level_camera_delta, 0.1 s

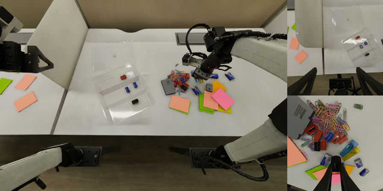R 280 471 323, 2 99 15, 57 -13 81, 18. L -340 257 222, 3 89 46, 100 -1 -4, 94. Camera 554, -1 91 41, 100 1 0

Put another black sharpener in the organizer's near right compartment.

R500481498506500500487 L500500500500500500500
